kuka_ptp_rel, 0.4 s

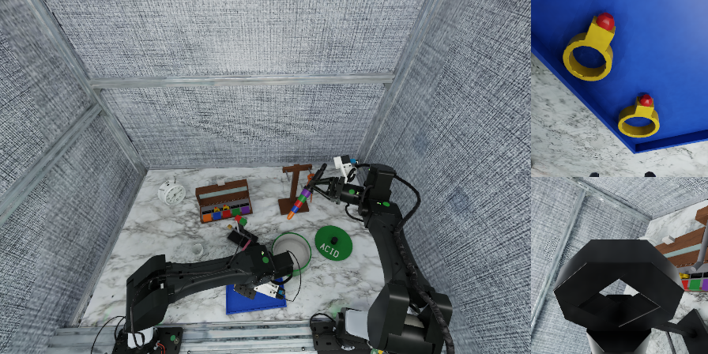R joints -13 80 65 -13 -74 36, 359 -222 318, 46 88 -14, 35 -32 -88, 20. L joints -70 115 89 -75 -14 41, 151 3 75, 17 24 -95, -91 40 -6, 26. Camera -61 -66 846, 66 -1 -76, -3 -100 -1

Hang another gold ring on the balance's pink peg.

R: GRIP(0.0)
L: PTP_REL {A1 -2.38, A2 2.08, A3 1.02, A4 -0.09, A5 -0.10, A6 0.14}
L: GRIP(26.4)
